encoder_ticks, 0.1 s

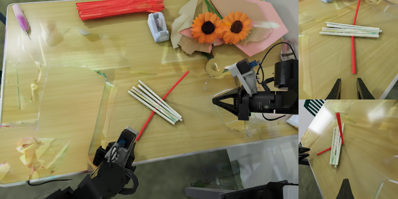R joints -14 86 39 -27 -55 -31, 286 -240 78, 35 76 -55, 55 -64 -54, 0. L joints -61 89 20 34 -18 -12, 214 25 39, 64 -54 -54, -64 -77 0, 27. Camera 119 36 621, 34 -14 -93, -18 -98 9
1884,3031,2497,1735,1417,1691,0,1349,3066,2279,2438,1842,1907,27

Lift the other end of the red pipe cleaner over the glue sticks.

1884,3031,2497,1735,1417,1691,0,1337,3071,2291,2439,1828,1903,27
